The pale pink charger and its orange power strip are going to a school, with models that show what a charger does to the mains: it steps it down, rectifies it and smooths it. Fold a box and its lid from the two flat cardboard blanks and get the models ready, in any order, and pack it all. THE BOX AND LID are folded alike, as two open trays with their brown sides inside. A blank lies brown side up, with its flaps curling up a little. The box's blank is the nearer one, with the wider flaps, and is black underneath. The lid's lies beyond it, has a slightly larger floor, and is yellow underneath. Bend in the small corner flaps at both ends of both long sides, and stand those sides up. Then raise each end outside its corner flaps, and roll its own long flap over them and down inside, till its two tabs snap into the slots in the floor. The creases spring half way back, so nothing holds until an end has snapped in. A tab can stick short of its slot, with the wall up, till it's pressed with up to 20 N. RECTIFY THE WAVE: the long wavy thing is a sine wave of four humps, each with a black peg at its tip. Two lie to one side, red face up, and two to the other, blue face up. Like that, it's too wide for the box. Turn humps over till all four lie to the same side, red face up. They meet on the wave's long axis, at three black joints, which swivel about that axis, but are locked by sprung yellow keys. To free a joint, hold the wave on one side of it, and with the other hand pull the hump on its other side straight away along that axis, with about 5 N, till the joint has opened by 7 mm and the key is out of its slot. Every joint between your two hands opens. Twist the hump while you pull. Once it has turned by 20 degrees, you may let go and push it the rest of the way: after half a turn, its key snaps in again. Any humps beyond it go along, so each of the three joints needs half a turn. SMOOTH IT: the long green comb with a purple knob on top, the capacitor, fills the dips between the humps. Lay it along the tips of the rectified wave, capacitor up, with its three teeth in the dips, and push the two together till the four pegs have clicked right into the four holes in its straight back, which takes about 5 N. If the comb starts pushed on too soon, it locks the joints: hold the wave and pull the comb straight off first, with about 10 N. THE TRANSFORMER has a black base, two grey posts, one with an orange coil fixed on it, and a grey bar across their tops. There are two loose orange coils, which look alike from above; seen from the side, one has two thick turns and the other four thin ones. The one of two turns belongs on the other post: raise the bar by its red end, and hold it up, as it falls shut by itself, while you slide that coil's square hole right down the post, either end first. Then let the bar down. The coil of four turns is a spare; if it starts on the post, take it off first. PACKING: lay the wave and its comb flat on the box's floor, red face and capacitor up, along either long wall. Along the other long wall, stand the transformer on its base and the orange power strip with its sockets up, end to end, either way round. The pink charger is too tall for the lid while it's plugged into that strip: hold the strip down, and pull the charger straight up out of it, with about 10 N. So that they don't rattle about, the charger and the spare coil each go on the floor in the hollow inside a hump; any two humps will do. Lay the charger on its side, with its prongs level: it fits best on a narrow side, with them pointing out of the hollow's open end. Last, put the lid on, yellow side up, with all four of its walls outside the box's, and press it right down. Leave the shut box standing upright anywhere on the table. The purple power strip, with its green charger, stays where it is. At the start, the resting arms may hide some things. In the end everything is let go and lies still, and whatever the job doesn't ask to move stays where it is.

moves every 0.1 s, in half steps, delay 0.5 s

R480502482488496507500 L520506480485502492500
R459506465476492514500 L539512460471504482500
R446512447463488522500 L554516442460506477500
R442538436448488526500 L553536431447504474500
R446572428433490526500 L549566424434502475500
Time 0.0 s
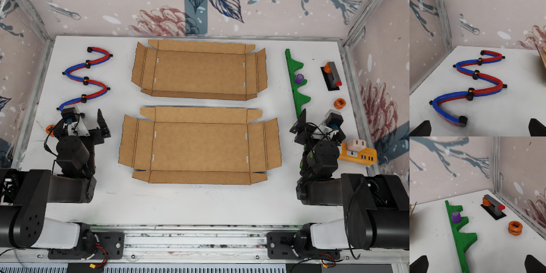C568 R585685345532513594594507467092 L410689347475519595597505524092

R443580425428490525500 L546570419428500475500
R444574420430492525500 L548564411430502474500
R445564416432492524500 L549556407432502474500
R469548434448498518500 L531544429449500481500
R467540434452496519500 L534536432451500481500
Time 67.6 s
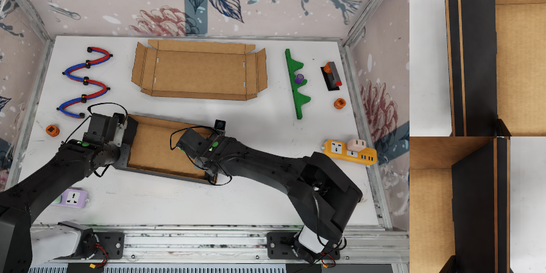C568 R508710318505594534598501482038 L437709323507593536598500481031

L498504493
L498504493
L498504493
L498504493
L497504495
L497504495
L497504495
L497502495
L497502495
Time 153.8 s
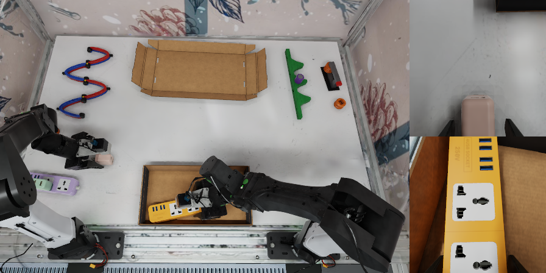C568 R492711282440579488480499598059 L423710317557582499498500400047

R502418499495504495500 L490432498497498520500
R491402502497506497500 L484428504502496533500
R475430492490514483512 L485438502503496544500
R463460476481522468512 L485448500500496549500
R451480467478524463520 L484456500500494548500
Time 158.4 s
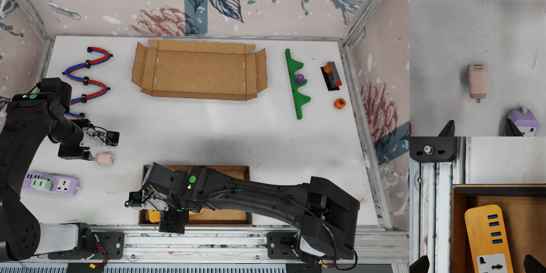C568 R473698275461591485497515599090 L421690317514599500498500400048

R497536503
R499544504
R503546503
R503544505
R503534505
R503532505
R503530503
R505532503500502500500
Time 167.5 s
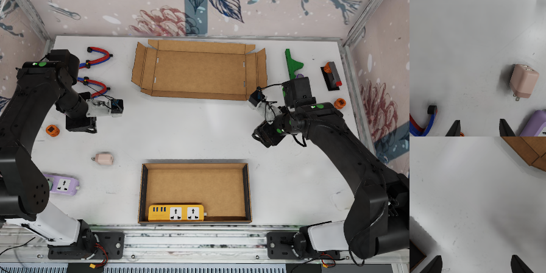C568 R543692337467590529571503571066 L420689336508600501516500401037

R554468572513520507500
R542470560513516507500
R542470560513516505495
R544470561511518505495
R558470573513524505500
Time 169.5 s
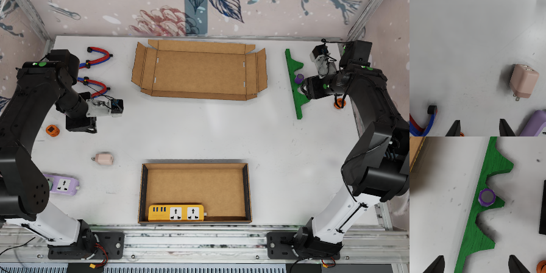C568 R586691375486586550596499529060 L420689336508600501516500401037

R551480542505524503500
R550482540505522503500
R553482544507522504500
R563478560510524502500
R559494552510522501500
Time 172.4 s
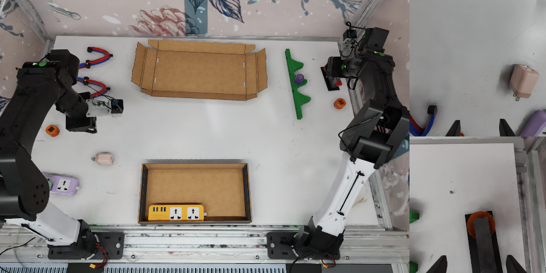C568 R613701399503582557600499498056 L420689336508600501516500401037

R502482509506502501500
R502482507506502501500
R502482507506502501500
R502482507506502501500
R502482507
R502484507
R502482507
R502482507
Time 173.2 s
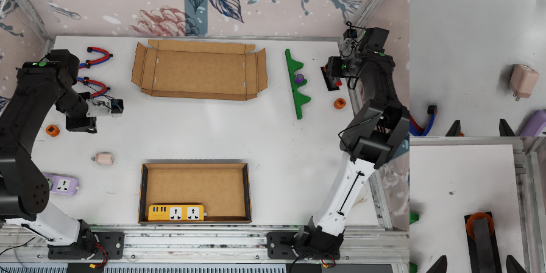C568 R613700399503582557600499497056 L420689336508600501516500401037

R502484507
R505500520506502500500
R507512529506504500500
R507516531506504500500
R505522530
R503518528
R505508530507502498500
R504500526507502498500
R503498521507502498500
R503500521
R504502524
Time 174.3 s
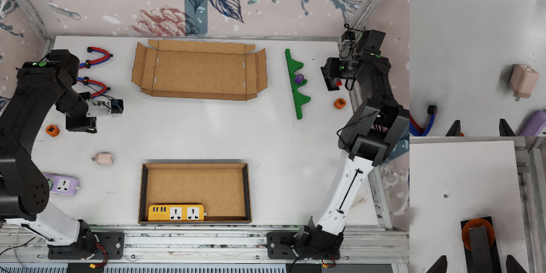C568 R614705401503582557600499496056 L420689336508600501516500401037

R504508524
R503508521
R502502517
R502494517
R502488517
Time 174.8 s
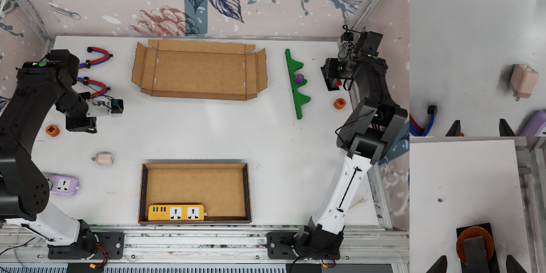C568 R615708403503581558600499495056 L420689336508600501516500401037

R502486517
R500488515
R501492513
R501492513
R501492513
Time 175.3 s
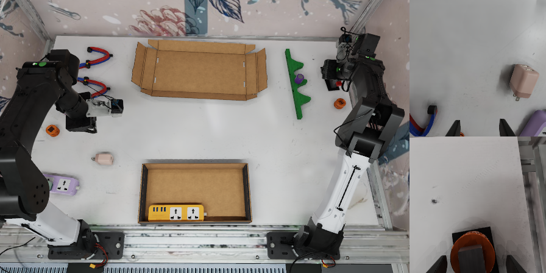C568 R615711404503582558600499495056 L420689336508600501516500401037

R501492513
R501492513
R501492513
R501492513
R499494510
R499496506
R497498503
R495498503
R495500503
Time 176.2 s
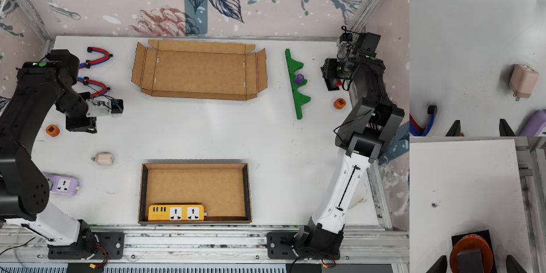C568 R616710405504581559600499495056 L420689336508600501516500401037

R495500503
R496500501
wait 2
R498500501500500502460
R498500500498500501460
R498500500498500501461
R498500500498500501467
R497500497498500501467
R497500497498500501467
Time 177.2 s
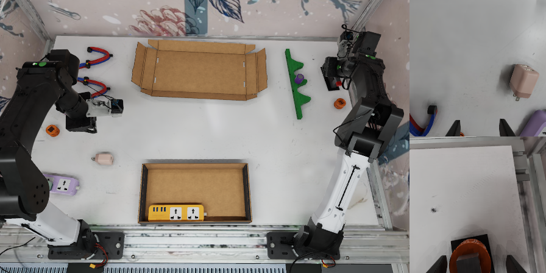C568 R616709406505580560600499494047 L420689336508600501516500401037

R497462497502498500490
R495422495504498499490
R488406489506494500490
R483392485508492500490
R466382473513482497490
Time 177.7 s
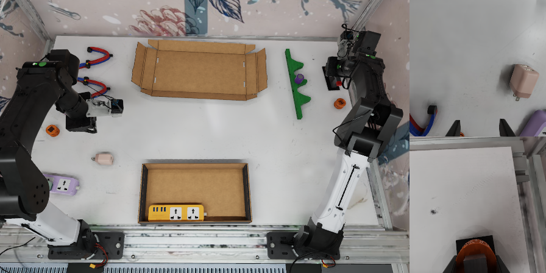C568 R616709407505580560600499494033 L420689336508600501516500401037

R448380462517472496490
R433404448516464496490
R428422451518460494490
R426438450517460496490
R446446468516468496490
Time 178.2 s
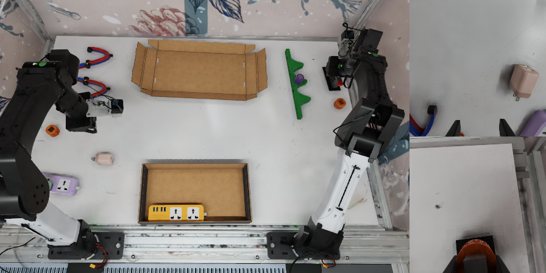C568 R615706405504582558600500495033 L420689336508600501516500401037

R448444468516470496490
R448442462517468496490
R436448442515466498490
R445446455515470498490
R443446458515468498490
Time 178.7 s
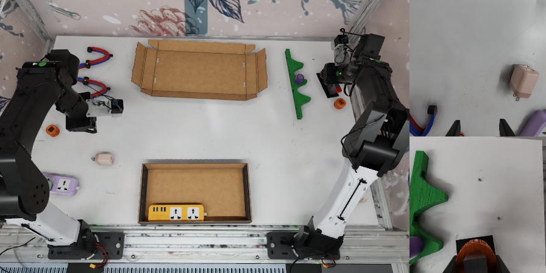C568 R604700392493582557599500511033 L420689336508600501516500401037

R439450455515466500490
R433458439512464501490
R443458450512470501490
R440458452512470501490
R436460451512468501490
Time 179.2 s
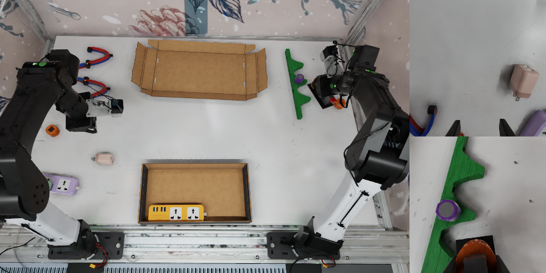C568 R595699382485582556597500525033 L420689336508600501516500401037

R425464437510464501490
R440466454510470501490
R435466454510470502490
R431472453510470502490
R418476440507466504490
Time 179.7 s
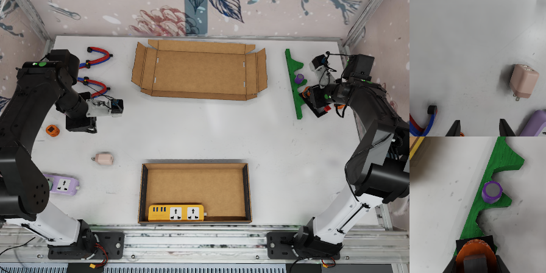C568 R585698371477582553592500540033 L420689336508600501516500401037

R435472456507472504490
R433470464509472504490
R427474463507472504490
R413480451505468505490
R402478454507464506490
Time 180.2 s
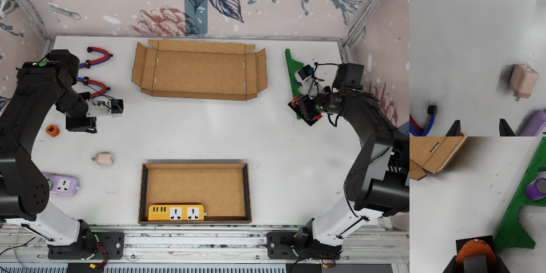C568 R574698362469582549584500554033 L420689336508600501516500401037

R403478461507466506490
R404480463507466506490
R433478472507474506490
R433482472507476506490
R428484473505474505490
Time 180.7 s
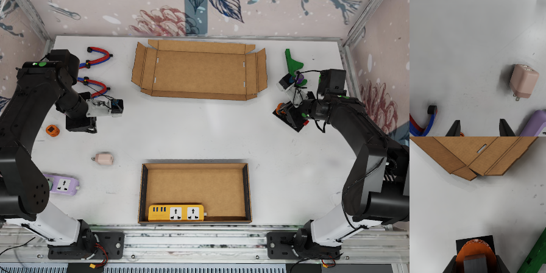C568 R560698355461581543575500567033 L420689336508600501516500401037

R413490469503470505490
R428488473503474505490
R432488476503476505490
R429488480505474505490
R414486480505470505490
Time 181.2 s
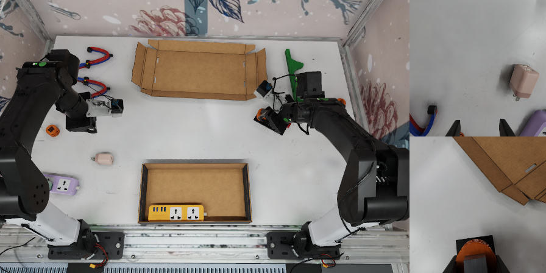C568 R545698351454581536563500578033 L420689336508600501516500401037

R427486485505474505490
R429484486505474505490
R428484482503474505490
R415486478503470505490
R431488478503474505490
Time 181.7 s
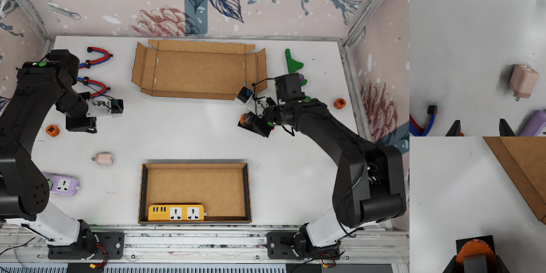C568 R531699346449581529550501587033 L420689336508600501516500401037

R433490472501474504490
R431492472499474504490
R418490473499470506490
R433490472499474506490
R435490471497474505490
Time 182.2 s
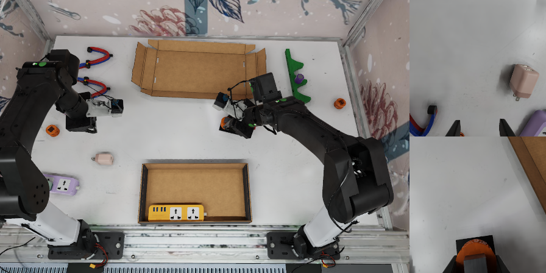C568 R515699343445581521535500594033 L420689336508600501516500401037

R431490470497472503490
R417490470499468504490
R412496465499466506490
R421502463499470506490
R445502473497476505490
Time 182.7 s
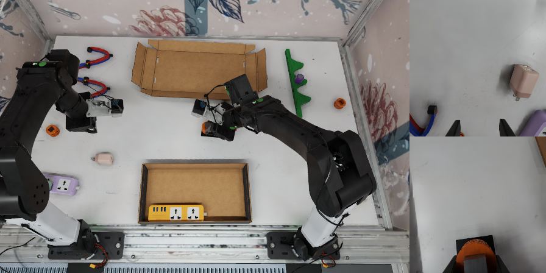C568 R501700339443581513521499598033 L420689336508600501516500401037

R466510481497484505490
R476512488499488506490
R482514489499490504490
R486514490501492504490
R492512490501492504490
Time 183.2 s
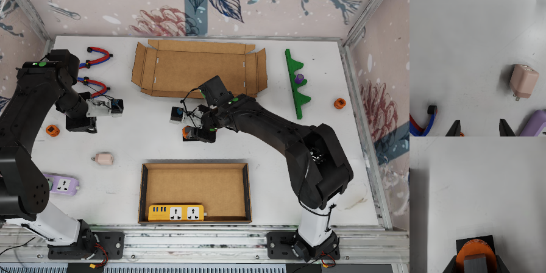C568 R486702336441581504505499600033 L420689336508600501516500401037

R498508493501494504490
R502512490
R505518487
R507522487496496499490
R507518489
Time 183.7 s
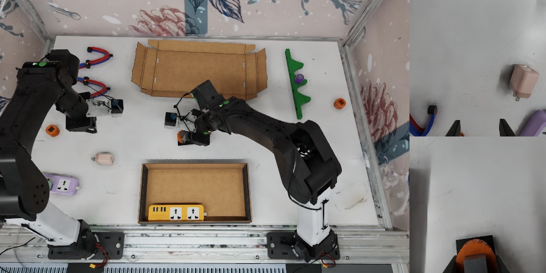C568 R483707335442581501502500600033 L420689336508600501516500401037

R506510491
R504504491
R507504489
R507504489
R507504489
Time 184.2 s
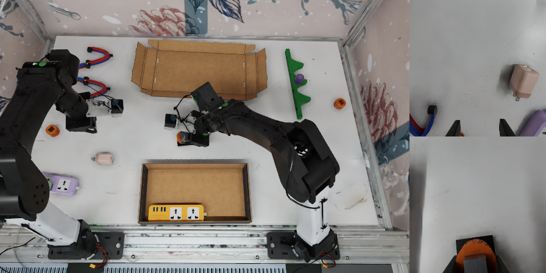C568 R482709335441581502501499600033 L420689336508600501516500401037

R507504489
R507504489
R505504489
R505504487
R507504487
R507504489
R507504487
R507504487
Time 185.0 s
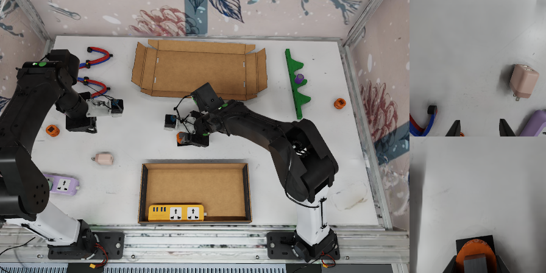C568 R482710335441581502501498600033 L420689336508600501516500401037

R507504489497498497523
R507504489497498497523
R507504489497498497520
R507502489
R506502491
R506502491
R518472492
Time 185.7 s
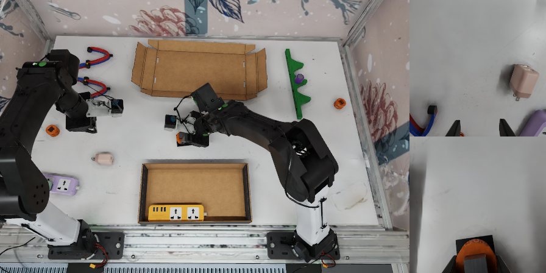C568 R482710335440580502500498600044 L420689336508600501516500401037

R531446491
R540418490
R534414494
R541412500499508504500
R548416504500514502500
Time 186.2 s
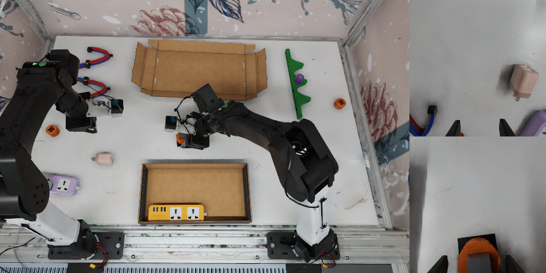C568 R483710335441581501499499600055 L420689336508600501516500401037

R544430505500514502500
R551440517505528503500
R560458526507540504500
R573474529507550504500
R576474540511556505500
